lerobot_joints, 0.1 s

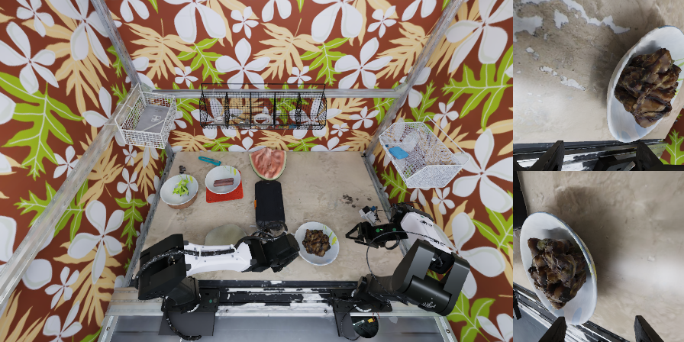R joints -31 78 47 -69 -35 -25, 196 -307 105, 17 57 -80, -10 -80 -59, 53. L joints -72 88 50 -15 -8 -101, 138 -56 102, 30 -53 -80, 40 -69 61, 53. Camera -115 66 904, 63 0 -78, 0 -100 -1
{"right_j1.pos": -31.3, "right_j2.pos": 78.2, "right_j3.pos": 46.9, "right_j4.pos": -68.7, "right_j5.pos": -35.4, "right_j6.pos": -25.2, "right_grip.pos": 58, "left_j1.pos": -71.8, "left_j2.pos": 87.9, "left_j3.pos": 50.2, "left_j4.pos": -15.5, "left_j5.pos": -7.7, "left_j6.pos": -101.4, "left_grip.pos": 58}

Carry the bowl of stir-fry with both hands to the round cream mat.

{"right_j1.pos": -31.4, "right_j2.pos": 78.0, "right_j3.pos": 45.3, "right_j4.pos": -71.2, "right_j5.pos": -35.3, "right_j6.pos": -25.2, "right_grip.pos": 57, "left_j1.pos": -71.9, "left_j2.pos": 89.6, "left_j3.pos": 51.8, "left_j4.pos": -15.0, "left_j5.pos": -7.8, "left_j6.pos": -101.5, "left_grip.pos": 57}
